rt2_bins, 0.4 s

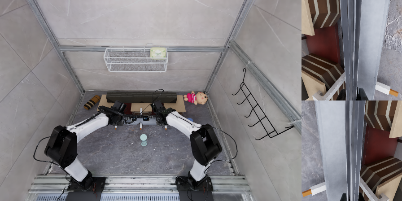R 379 -125 111, 52 -1 -85, 85 3 52, 10. L 381 148 108, 52 -1 -85, -85 3 -52, 10. Camera -125 -53 888, 65 -1 -76, 0 -100 0

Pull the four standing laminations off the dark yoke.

0 128 127 120 125 130 129 244 128 128 120 130 130 128 245
